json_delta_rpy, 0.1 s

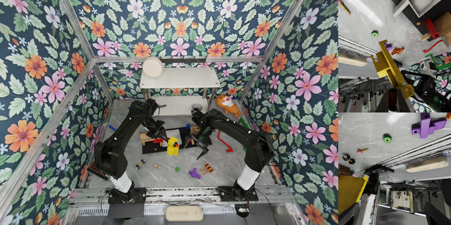R 179 -46 184, -50 51 -70, -67 -74 -5, 89. L 239 99 236, -23 -58 -78, 79 -58 19, 13. Camera -125 84 908, 63 -1 -78, -2 -100 0

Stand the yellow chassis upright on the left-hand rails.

{"right": {"position": {"x": 4.5, "y": 2.4, "z": -1.9}, "rotation": {"roll": -0.3, "pitch": 1.0, "yaw": -2.2}, "grip": 0.95}, "left": {"position": {"x": -7.0, "y": -9.2, "z": -0.8}, "rotation": {"roll": 0.0, "pitch": -0.8, "yaw": -2.6}, "grip": 0.00}}
